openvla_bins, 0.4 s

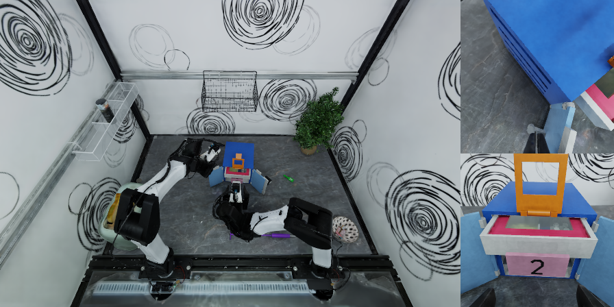R 27 159 868, 6 -65 76, 100 5 -4, 70. L -86 61 906, 40 17 90, 75 51 -43, 0. Camera 888, 1 -64 -77

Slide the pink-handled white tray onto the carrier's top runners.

128 128 128 128 128 129 96 128 128 128 128 128 128 0
